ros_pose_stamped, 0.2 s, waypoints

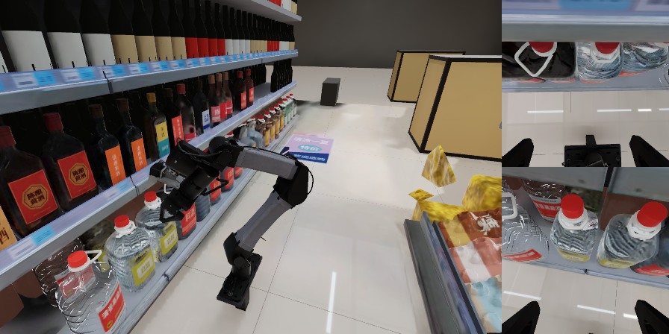R 185 -235 291, 68 9 -73, 17 -98 4, 92. L 197 349 326, 50 -1 -86, -1 -100 0, 92. Camera -249 267 718, 32 -85 -43, -94 -35 0
right_pose: {position: {x: 0.1852, y: -0.2350, z: 0.2906}, orientation: {x: -0.926, y: -0.088, z: -0.366, w: 0.014}}
right_gripper: {position: 0.0920}
left_pose: {position: {x: 0.1971, y: 0.3495, z: 0.3257}, orientation: {x: 0.966, y: -0.006, z: 0.260, w: 0.004}}
left_gripper: {position: 0.0920}

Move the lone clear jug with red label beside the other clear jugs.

right_pose: {position: {x: 0.1998, y: -0.2083, z: 0.2997}, orientation: {x: -0.883, y: -0.014, z: -0.469, w: 0.006}}
